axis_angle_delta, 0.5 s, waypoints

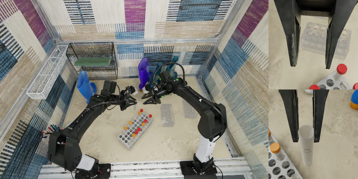R 336 -7 231, -13 86 -49, 99 16 3, 36. L 317 52 248, 20 -85 -49, -97 -23 -1, 14. Camera -107 58 887, 63 -1 -78, -3 -100 -1

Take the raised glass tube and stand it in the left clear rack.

right position: -1.1 0.3 0.2; rotation: 0.34 0.77 0.53 3.8; gripper: 3.6
left position: -0.4 0.1 0.1; rotation: -0.36 0.54 -0.76 1.7; gripper: 1.0
